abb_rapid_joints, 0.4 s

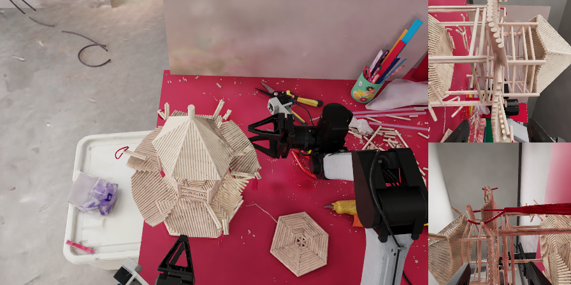R joints 4 128 65 60 -83 90, 428 -110 148, 5 100 0, -4 0 -100, 57. L joints -90 99 19 79 -80 -91, 167 42 162, 98 -17 0, 0 -1 100, 57. Camera -14 -7 887, 50 -2 -87, -1 -100 1
T_ROB_R: MoveAbsJ [4.2,127.7,64.7,60.3,-82.9,89.8], vmax, fine, tool0;
T_ROB_R: g_MoveTo 56.7;
T_ROB_L: MoveAbsJ [-90.2,99.2,19.1,79.5,-80.0,-90.6], vmax, fine, tool0;
T_ROB_L: g_MoveTo 57.2;

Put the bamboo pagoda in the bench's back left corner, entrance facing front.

T_ROB_R: MoveAbsJ [6.9,123.5,59.8,61.4,-78.4,89.1], vmax, fine, tool0;
T_ROB_R: g_MoveTo 55.6;
T_ROB_L: MoveAbsJ [-85.2,100.7,22.5,75.4,-78.0,-92.0], vmax, fine, tool0;
T_ROB_L: g_MoveTo 56.4;
